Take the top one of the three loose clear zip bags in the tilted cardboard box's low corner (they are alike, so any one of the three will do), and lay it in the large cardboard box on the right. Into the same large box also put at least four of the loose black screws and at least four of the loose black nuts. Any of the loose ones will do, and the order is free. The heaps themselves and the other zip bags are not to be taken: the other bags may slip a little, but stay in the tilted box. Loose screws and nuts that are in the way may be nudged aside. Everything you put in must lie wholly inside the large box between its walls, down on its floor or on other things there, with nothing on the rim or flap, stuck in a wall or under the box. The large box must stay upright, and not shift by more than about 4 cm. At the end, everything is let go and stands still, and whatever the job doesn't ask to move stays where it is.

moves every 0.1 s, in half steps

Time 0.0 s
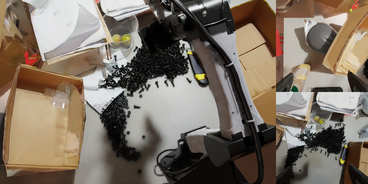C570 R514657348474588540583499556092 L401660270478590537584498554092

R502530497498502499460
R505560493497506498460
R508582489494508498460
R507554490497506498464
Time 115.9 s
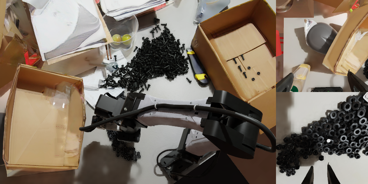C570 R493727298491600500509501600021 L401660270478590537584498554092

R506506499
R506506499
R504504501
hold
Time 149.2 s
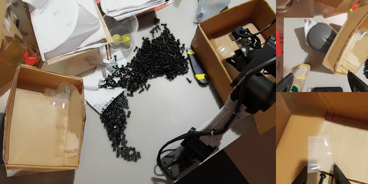C570 R585726367461579548577499564041 L401660270478590537584498554091

R488500499503500507500
R490498500503500507500
R490498500503500507500
R492498502503500507500
R493498500501500506500
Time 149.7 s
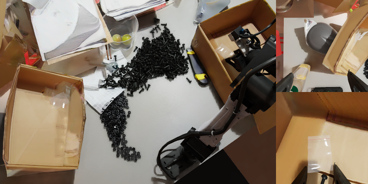C570 R585726367460578549577500564041 L401660270478590537584498554091

R496498499
hold
hold
hold
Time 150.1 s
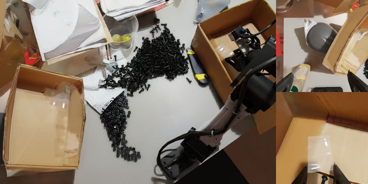C570 R584726367459577549577500564041 L401660270478590537584498554091

hold
hold
R500500500500500500514
R500500500500500500513
R500500500500500500507
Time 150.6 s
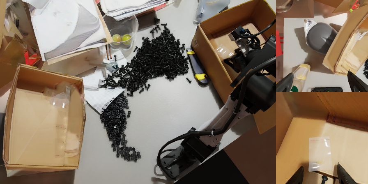C570 R584726367459577549577500564054 L401660270478590537584498554091

hold
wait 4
R504466498495500494500
R505432496488500486500
R520400502483500471500
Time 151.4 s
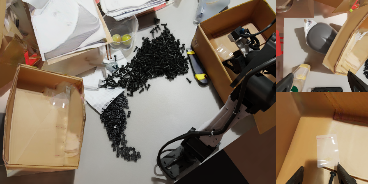C570 R583723364457580542577508563054 L401660270478590537584498554091

R536376511482500456500
R538372509479500449500
R538380502476500447500
R542386492472502449500
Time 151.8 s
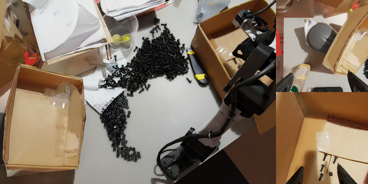C570 R586705363471591529577504564054 L401660270478590537584498554091

R547386489470502448500
R541420497484502457500
R529462503492502470500
R516490499493502483500
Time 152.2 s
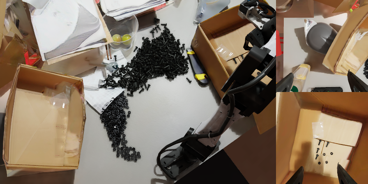C570 R591694362486597521577498563054 L401660270478590537584498554091

R508488503496500488500
R505488506500500490500
R504488508501498491500
R503490507500500493500
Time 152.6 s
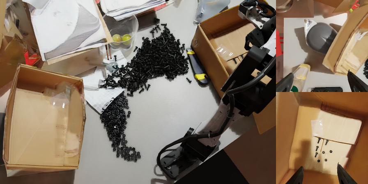C570 R591693362489597520577496563054 L401660270478590537584498554091

R502492504
R501494503
hold
hold
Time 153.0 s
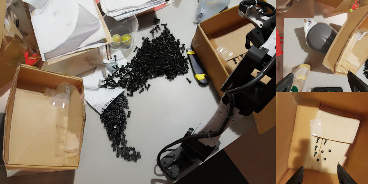C570 R592693362490598519577495563054 L401660270478590537584498554091

hold
hold
hold
hold
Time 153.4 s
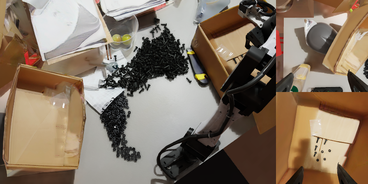C570 R592693362491598519577495563054 L401660270478590537584498554091

hold
hold
hold
hold
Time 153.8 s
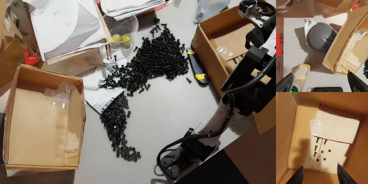C570 R592693362491598519577495563054 L401660270478590537584498554091

hold
hold
hold
hold
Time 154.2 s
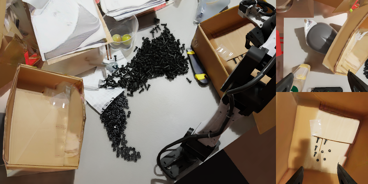C570 R592693362491598519577495563054 L401660270478590537584498554091

done
